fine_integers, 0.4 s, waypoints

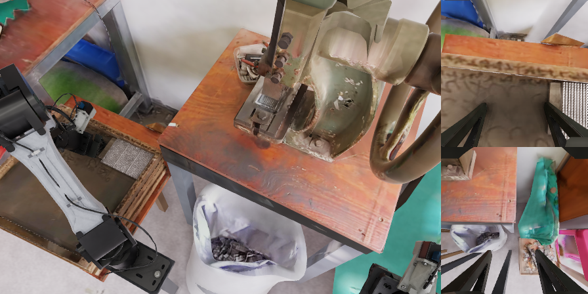R 190 -283 90, 64 0 -77, 0 -100 0, 70. L 237 559 -123, 48 7 -87, 12 -99 -1, 91. Camera -19 -27 726, 43 22 -87, 45 -89 0
19017,-28275,8988,29553,-65,10658,7034,23749,55938,-12337,-29981,-1788,-7798,9142

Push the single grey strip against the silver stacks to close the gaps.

19038,-28272,9001,29539,-40,10670,7040,24293,56373,-10659,-29712,-1523,-8019,6620
